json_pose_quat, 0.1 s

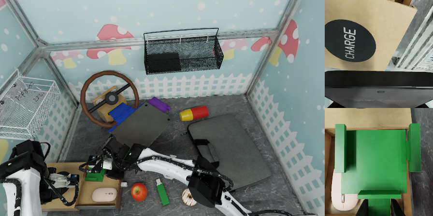R 229 249 112, 1 63 -78, 100 -3 -1, 22. L 141 453 184, -6 34 -94, -98 -21 -1, 71. Camera -50 1 861, 64 0 -77, -4 -100 -3
{"right": {"position": [0.229, 0.249, 0.112], "rotation": [0.235, -0.676, -0.657, -0.238], "gripper": 0.022}, "left": {"position": [0.141, 0.453, 0.184], "rotation": [0.115, -0.765, 0.619, 0.135], "gripper": 0.071}}

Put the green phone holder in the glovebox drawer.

{"right": {"position": [0.230, 0.248, 0.100], "rotation": [0.221, -0.683, -0.659, -0.225], "gripper": 0.000}, "left": {"gripper": 0.031}}
